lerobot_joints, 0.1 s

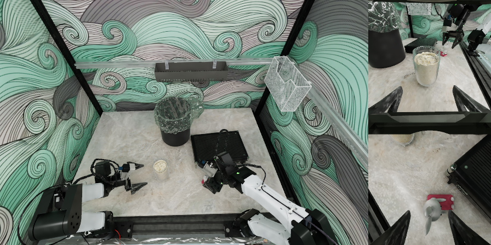R joints 28 62 34 -34 -15 -23, 200 -146 76, 28 44 -85, 83 -56 -2, 72. L joints 8 79 12 19 75 45, 224 174 91, 32 -93 -19, -94 -33 2, 95. Camera -114 -41 868, 65 1 -76, -1 -100 -2
{"right_j1.pos": 27.7, "right_j2.pos": 62.4, "right_j3.pos": 34.2, "right_j4.pos": -34.2, "right_j5.pos": -14.5, "right_j6.pos": -23.4, "right_grip.pos": 75, "left_j1.pos": 8.4, "left_j2.pos": 78.8, "left_j3.pos": 12.4, "left_j4.pos": 19.4, "left_j5.pos": 74.7, "left_j6.pos": 44.9, "left_grip.pos": 100}

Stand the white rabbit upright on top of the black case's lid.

{"right_j1.pos": 28.3, "right_j2.pos": 65.1, "right_j3.pos": 33.5, "right_j4.pos": -30.7, "right_j5.pos": -13.2, "right_j6.pos": -21.9, "right_grip.pos": 76, "left_j1.pos": 8.4, "left_j2.pos": 78.8, "left_j3.pos": 12.4, "left_j4.pos": 19.4, "left_j5.pos": 74.7, "left_j6.pos": 44.9, "left_grip.pos": 100}
